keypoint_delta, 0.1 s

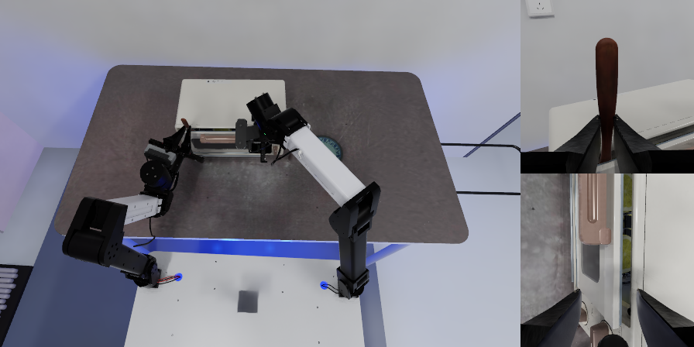R 2 734 515, -25 83 49, 1 -50 86, 45. L -211 713 518, 33 -20 92, 94 13 -31, 11. Camera 945, 1 89 46, 100 -2 0

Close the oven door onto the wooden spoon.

R507486491501499502500505495 L500501499492501504512504497
